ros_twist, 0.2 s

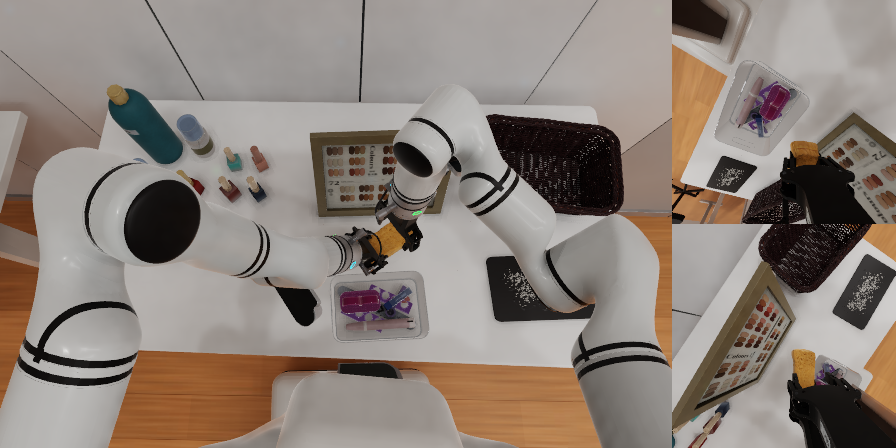R 357 -76 166, 0 0 -100, -82 -58 0, 61. L 335 -40 109, 28 -38 -88, 81 59 1, 39. Camera 145 4 850, 31 4 -95, 3 -100 -3

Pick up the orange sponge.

right_twist: {linear: {x: 0.000, y: 0.000, z: 0.000}, angular: {x: 0.00, y: 0.00, z: 0.00}}
right_gripper: {position: 0.062}
left_twist: {linear: {x: -0.001, y: 0.006, z: 0.000}, angular: {x: 0.00, y: 0.00, z: 0.00}}
left_gripper: {position: 0.000}
